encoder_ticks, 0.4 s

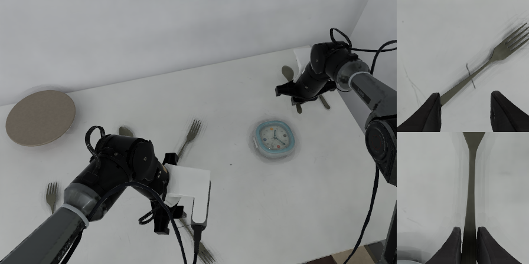R joints -5 122 -93 1 52 1, 470 -339 60, 24 -3 -97, -14 -99 0, 10. L joints -40 97 -76 -19 65 76, 242 23 138, -5 -30 -95, -94 33 -6, 35. Camera 13 44 770, 51 -13 -85, -25 -97 0
1992,3435,987,2059,2638,2064,10,1595,3154,1184,1836,2783,2914,35

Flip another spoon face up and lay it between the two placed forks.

1992,3435,987,2059,2638,2064,0,1656,3130,1198,1738,2772,2784,35
